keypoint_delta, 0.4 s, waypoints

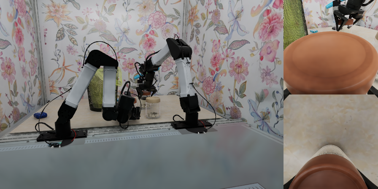R 21 255 1216, -20 93 30, 84 0 55, 86. L -72 284 978, 9 12 99, 100 1 -9, 86. Camera 331, 0 19 98, 100 0 0

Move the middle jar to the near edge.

R489448470511500508486501492 L502500500482499503511499498
